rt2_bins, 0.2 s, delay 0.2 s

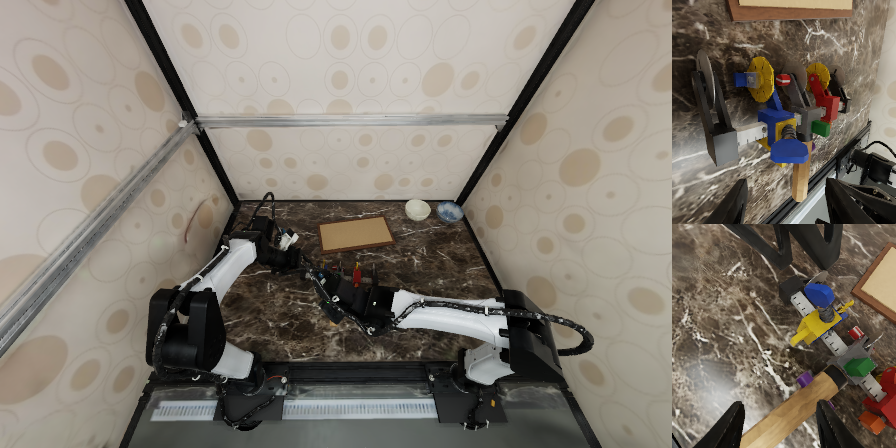R 198 84 140, 47 45 -76, 73 -68 5, 50. L 297 170 145, 9 -67 -73, -5 -74 67, 56. Camera -55 64 799, 63 -1 -77, -1 -100 0

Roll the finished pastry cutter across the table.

0 117 126 124 130 123 100 120 128 128 128 128 128 128 105
